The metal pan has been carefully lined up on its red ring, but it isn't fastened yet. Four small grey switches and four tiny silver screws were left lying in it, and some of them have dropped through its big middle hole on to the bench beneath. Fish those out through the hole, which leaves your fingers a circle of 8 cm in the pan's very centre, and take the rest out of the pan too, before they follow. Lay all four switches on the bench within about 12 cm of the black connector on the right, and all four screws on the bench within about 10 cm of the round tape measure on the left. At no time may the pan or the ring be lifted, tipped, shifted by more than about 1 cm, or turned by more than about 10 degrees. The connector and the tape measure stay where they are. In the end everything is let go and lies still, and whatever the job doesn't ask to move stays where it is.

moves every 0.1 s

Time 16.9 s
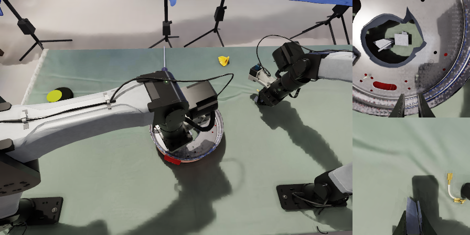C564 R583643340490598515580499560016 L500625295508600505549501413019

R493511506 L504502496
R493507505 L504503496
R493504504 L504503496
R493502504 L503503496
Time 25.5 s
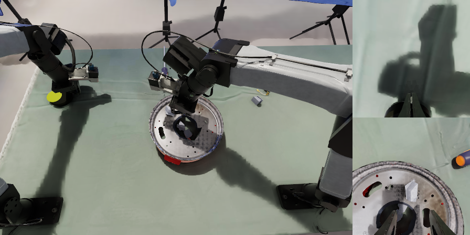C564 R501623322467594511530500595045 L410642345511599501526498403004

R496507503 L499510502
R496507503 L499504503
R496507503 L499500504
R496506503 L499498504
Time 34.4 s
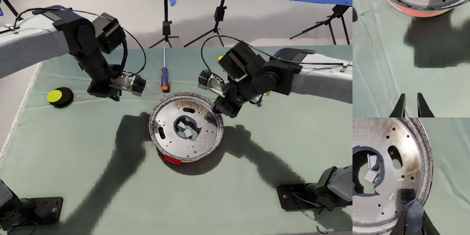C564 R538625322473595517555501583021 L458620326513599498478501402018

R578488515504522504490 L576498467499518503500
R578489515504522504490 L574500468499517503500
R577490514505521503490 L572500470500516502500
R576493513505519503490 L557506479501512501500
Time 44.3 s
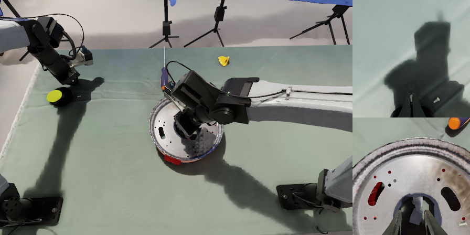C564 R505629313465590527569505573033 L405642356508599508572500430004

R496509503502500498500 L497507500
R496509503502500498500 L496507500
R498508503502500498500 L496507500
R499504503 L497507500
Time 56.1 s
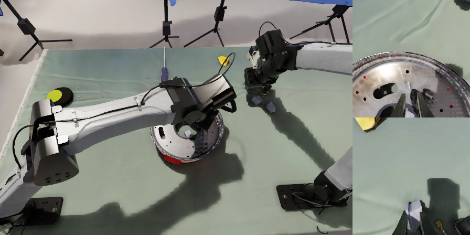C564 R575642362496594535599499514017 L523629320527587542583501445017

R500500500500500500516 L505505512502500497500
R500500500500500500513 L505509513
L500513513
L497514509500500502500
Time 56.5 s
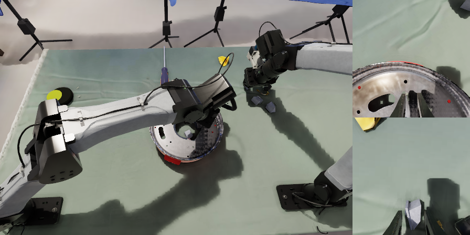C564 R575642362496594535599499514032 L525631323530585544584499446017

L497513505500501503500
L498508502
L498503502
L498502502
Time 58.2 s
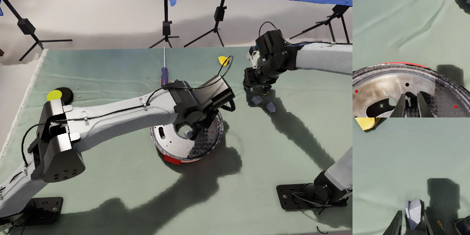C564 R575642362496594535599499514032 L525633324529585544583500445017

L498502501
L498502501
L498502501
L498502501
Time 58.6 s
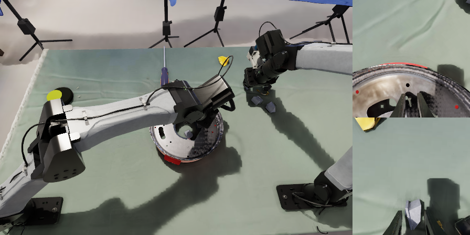C564 R575642362496594535599499514032 L525633324529585544583501444017

L498502500
L499502500
L499502499
L499502499
L499502499
L499502499499499500482
L499502499499499500482
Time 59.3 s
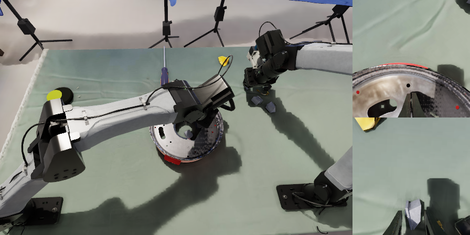C564 R575642362496594535599499514032 L525633324529585544583501445004

L499502499
L499502499
L499502499
R499491502503500501500 L499502499
R499483503505500502500 L499502499
R499475500505500502500 L499494500500500499496
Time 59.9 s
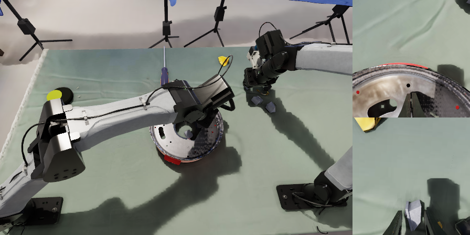C564 R575642362496593535599499514032 L525633324529585544583501445004

R499467498505500502500 L500485500501500498496
R496457492505500502500 L498478497501499497496
R492453486504499501500 L497471494501499497496
R474452474502497501500 L487464490501498497496
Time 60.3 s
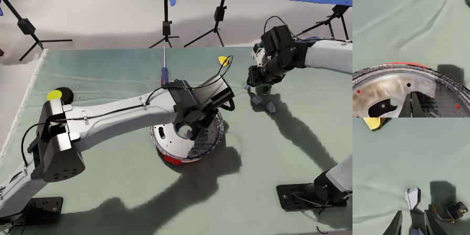C564 R576636359496594535599499514032 L524633324528585544583501445004

R457452465500495501500 L479457486501498496496
R438456460499494501500 L460453484502494495496
R431460461499495502500 L446452486503490494496
R429466460499496502500 L429460490503486495496
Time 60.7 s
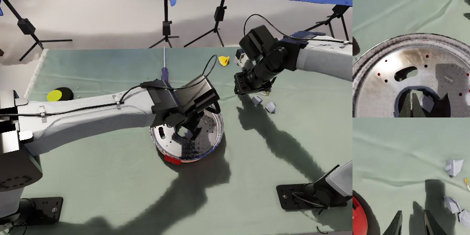C564 R556628340494597524596499527032 L509627319524586545586502449004

R430471460498497501500 L420470497503483495496
R430478459496498500500 L414480500502481496496
R430485458494498498500 L414485499502481496496
R430489456494498498500 L416486498502482496496
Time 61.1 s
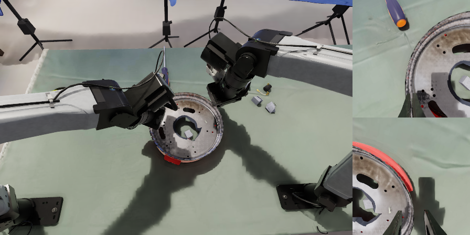C564 R533623325496599515593498536032 L480625318515586549594503465004

R428491456494498499500 L417486497503482496496
R436500461495498500500 L417487497503482496496
R444509466495499501500 L418489497503483496496
R465515479496501501500 L418491497503483496496
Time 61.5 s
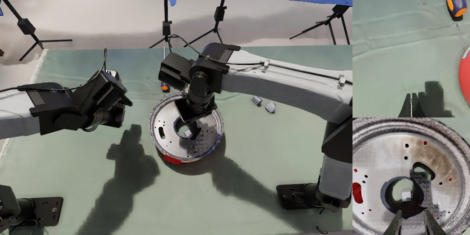C564 R512627312498600508591498542032 L451624318505586551599503485004

R480515489 L418493496502484497496
R490509496 L419496497502485497496
R493506499 L421500497501487498496
R498505498 L427512502501489498496
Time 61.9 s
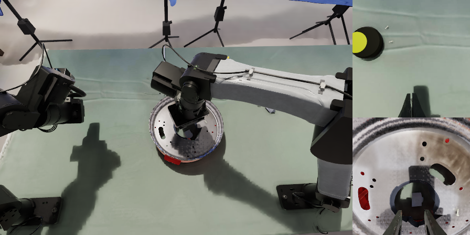C564 R509630311497600507591500541032 L424625319495585553600502506004

R500504496 L433522508501492498496
R499502496 L454533513499497499496
R499501497 L474539516498502499496
R499501497 L493537514496505499496
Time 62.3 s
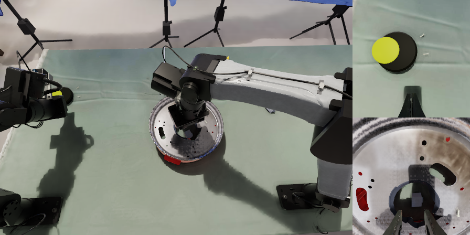C564 R509631311497600507591500541032 L403635327489583555598501519004

R499501497 L499533507495506499496
R499501497 L503520504498505499496
R499501497 L504513502499504498496
R499501497 L504507499499503498496
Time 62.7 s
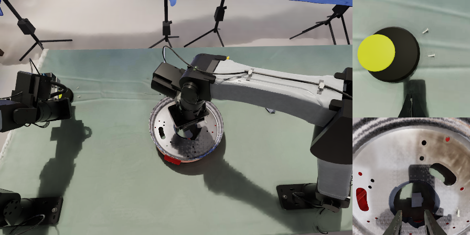C564 R509631311497600507591500541032 L403642330490584553599502516004

R500501498 L503503498499502498496
L504501498
L504501498
L504501498
L504501498
L504500498
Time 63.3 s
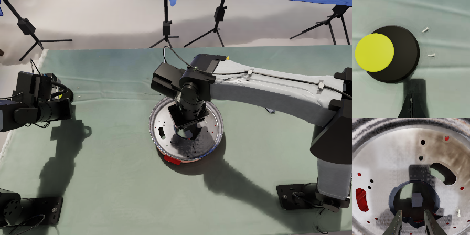C564 R509631311497600506592500540032 L403643330490585553599501516004

L503500498
L503500498
L503500498
L502500498
L502500498
L502500498
L502500498
L502500498
L502500499
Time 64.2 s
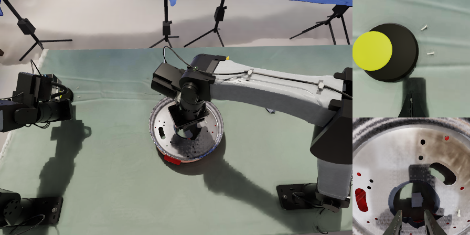C564 R509631311497600506592500540032 L403643329492585552599501515004

L502498500
L501498500
L501498500
L501498500
L500498500
L500498500
L500498501
L501497501
L500497501
R502505499499500498500 L500497501501500500515
R504511498498500496500 L500497501501500500515
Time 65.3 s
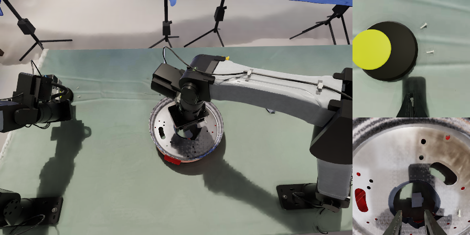C564 R509632311498600506592500540032 L404643329492585552599500515012

R505516497497500495500 L500497501501500500511
R506518497497500494500 L500497501
R506518497497500494500 L500497501
R505518497497500494500 L500497501
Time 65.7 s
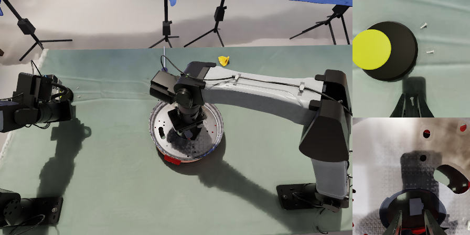C564 R510637310503600504592496540032 L404643329492585552599500514017

R505517498497500495500 L500497501
R505516498498500495500 L500497501
R504511498498500497500 L500497501
R503508499499500497500 L500498501
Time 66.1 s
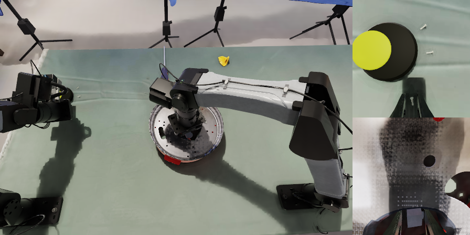C564 R512644309508600501591492540032 L404643329492585552599500514017

R503504499
R501502500
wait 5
R500498500
R500498500
hold
hold
hold
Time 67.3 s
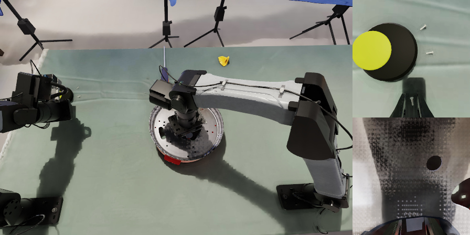C564 R512645309510600500591491540032 L404643329492585552599500514017

R500498501
R500498501
R499498501
R499498501
R499498501
R499498501
R499498501
R499498501
R499498501
R499498501
R499498501
R499499501
R499498501
R499498501500500501468 L501491503503500499500
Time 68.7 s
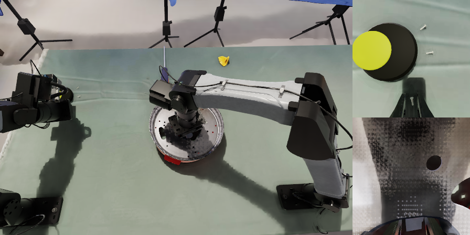C564 R512645309510599500591491540032 L404643329492585552599500514017

R499498501500500501468 L501482505506500499500
R498499501500500501477 L502476502507500499500
R498498501500500501477 L502475497505500499500
R498498501500500501477 L506474488
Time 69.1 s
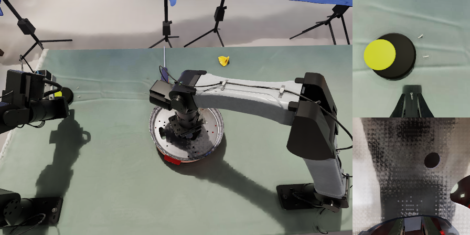C564 R513645309511599500591490540023 L403636328493582556599499514017

R498498502 L511471484
R496491503501500503490 L533464483503503499500
R494484503502500505490 L552459484505504498500
R493473504504500508490 L570466489506505497500
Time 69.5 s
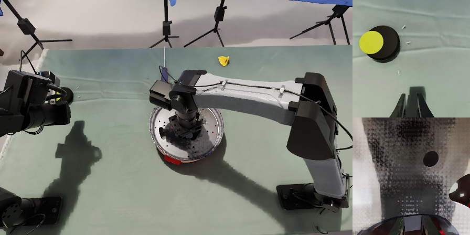C564 R513645309511599500591490540023 L415627319497583556600500505017

R491463505505500511490 L578475494506504496500
R490451505506500513490 L581485497504502497500
R491444505507500514490 L581493497501502498500
R500438507507502516490 L582495497502502498500
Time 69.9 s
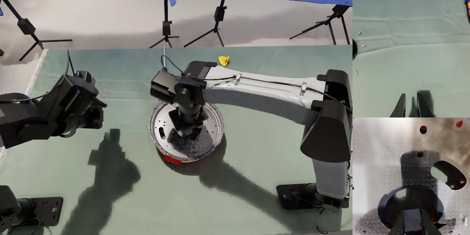C564 R511635310502600504592496540023 L444622316505582558600498494017

R509434509508503517490 L583494497502502498500
R538444516506508513490 L584495496502503498500
R560460524503512509490 L585495497502504498500
R577481531500516503490 L586496496502505498500
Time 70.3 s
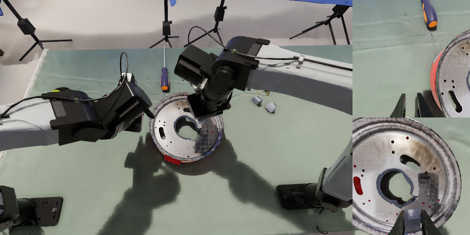C564 R524619314493599510595503531023 L473620315511581558599497485017

R580494530498515501490 L586498495501506499500
R579499527497514501490 L587499493501507499500
R578499526496513501490 L588500493501507499500
R577498525497512502490 L586503493501507499500
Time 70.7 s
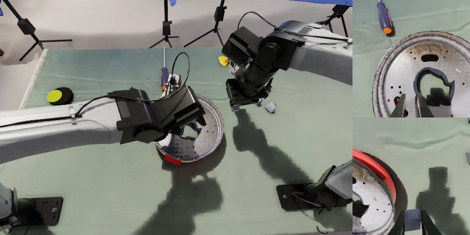C564 R552620325499600506600501509023 L502618313518581556597496475017

R577498524497511502490 L584506494501507499500
R578500522496511502490 L569513498501506499500
R578500521496511502490 L556518501501505500500
R578503520496510502490 L533524506500503501500
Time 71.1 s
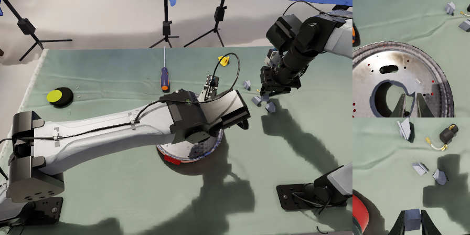C564 R580621335501600502599500490023 L523619313523580556595494470017

R577505520496510502490 L521528508
R573517519495509502490 L511526506
R569529521495508502490 L510522505
R548541517497504502490 L507517503
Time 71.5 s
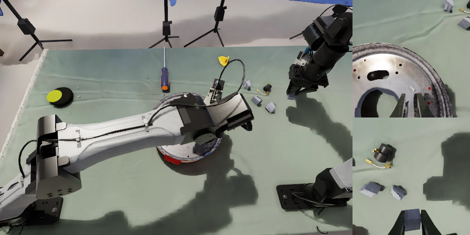C564 R606628340502600495596497474023 L527624314523579556595495468017

R530547514501501502490 L505514503
R512541503 L504513502
R503537493497498503490 L504513502
R501526494498499503490 L504513502
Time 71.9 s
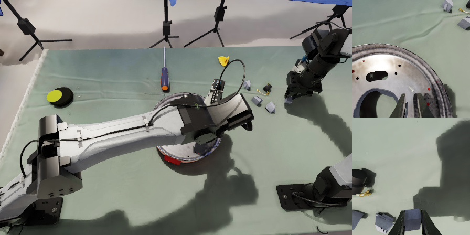C564 R610640343501600496596498473023 L527624315523579556595495468017

R501519496 L503513502
R501512496 L503513502
R501508496 L503514502
R501507496 L503514502
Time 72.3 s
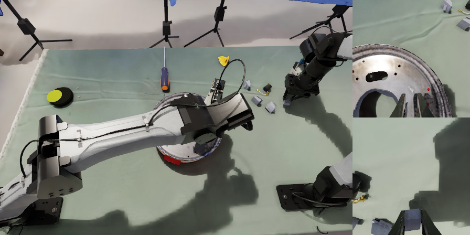C564 R610642343501600496596498474023 L527623315524579556595495468017

R501506496 L503514501
R501506496 L503514501
R501506497 L503514501
R501506497 L503514502
R501506497 L503514502
R501506497 L503514501
R501506497 L503514501
R501505497 L503514502
R500503498 L503514502
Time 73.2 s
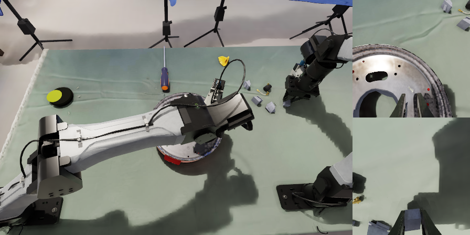C564 R611643342500600495596498473023 L527623315524579556595495468017

R499501499 L503514501
L503514501
L503514501
L503514501
L503514502
L503514501
L503514501
L503514502
L503514502
L503514501
L503514501
L503514502
L503514501
R500500500500500500514 L503520502500500503500
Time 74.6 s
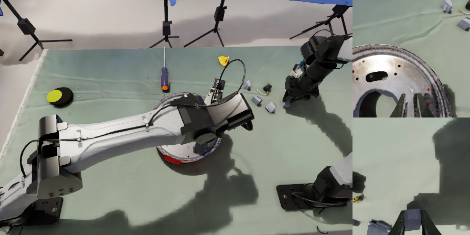C564 R611644342499600495596499474024 L527624315524579556595495468017

R500500500500500500509 L503526502501500504500
R500500500500500500507 L502530502501500505500
L500532501500500506500
L499531500500500506500
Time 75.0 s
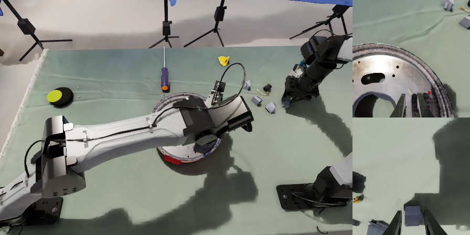C564 R611644342499600495596499474032 L528627315523579557595496468017

L498531500500500506500
L498527500500500506500
L497526499499500506500
L497525499499500506500
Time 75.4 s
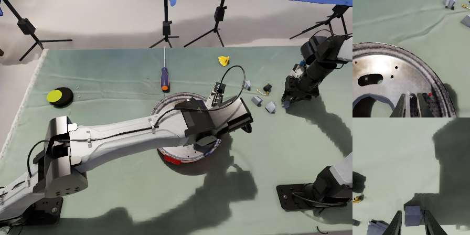C564 R611644342499600495596499474032 L528628315523579557594496468017

L497523499499500505500
L497520499500500505500
L497520499500500505500
L497520499500500505500
L497520499499500505500
L497520499499500505500
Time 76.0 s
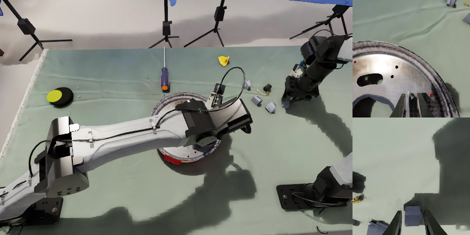C564 R611644342499600495596499474032 L528630315522579557595497467017

L498518499499500504500
L499514499500500503500
L499512499
L499513499
L499513499
L499512499
L499512499
L499513499
L499513498
L499513499
L499513499
L499513499
L499513498
L499513498
L499512499
L498512499
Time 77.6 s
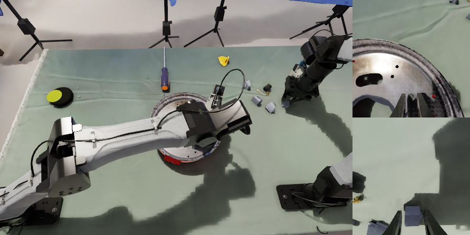C564 R611644342499600495596499474032 L528631316521580557595498468017

L498515498499500503500
L498519497498500504500
L498521496498500504500
L498521496498500504500
L498515497498500503500
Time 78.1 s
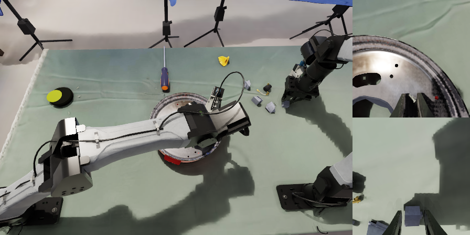C564 R611644342499600495596499474032 L528633316520580557595500468017

L498514497498500503500
L498514497498500503500
L498514497498500503500
L499514496498500503500
L499514496498500503500
L499513497
L499513498
L498513498
L499513497
L499514497
L499513497
L499513498
L499513498
